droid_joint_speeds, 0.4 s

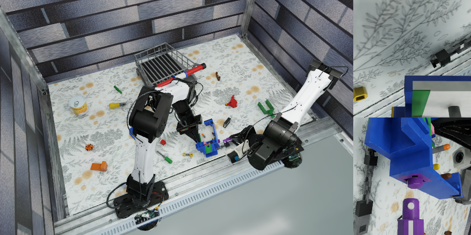R joints 115 69 41 -60 50 3, 46 -92 117, 69 33 -65, 62 19 76, 18. L joints -49 110 76 -72 35 -21, 121 23 69, -58 -21 -79, -25 -87 42, 6. Camera -344 303 955, 55 -22 -81, -38 -92 0

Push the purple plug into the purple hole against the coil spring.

[0.01, -0.02, -0.01, 0.01, 0.00, 0.00, 0.86, 0.00, 0.00, 0.00, 0.00, 0.00, 0.00, 1.00]
